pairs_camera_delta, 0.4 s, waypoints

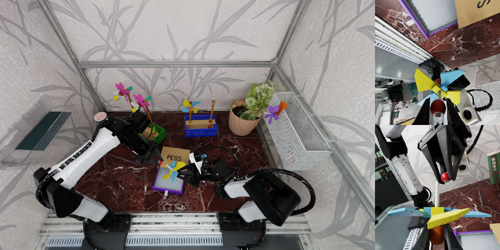R -40 210 696, -100 -5 -6, -3 -49 87, 17. L -121 158 682, 59 66 46, 49 -75 44, 18. Camera 878, 0 -65 -76

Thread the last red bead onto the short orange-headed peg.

R: position x=+0 y=+3 z=+3 rotation rx=-0.6 ry=+0.5 rz=-0.1 grip=-17 | L: position x=+14 y=-6 z=-19 rotation rx=+0.2 ry=+4.2 rz=-3.1 grip=-18
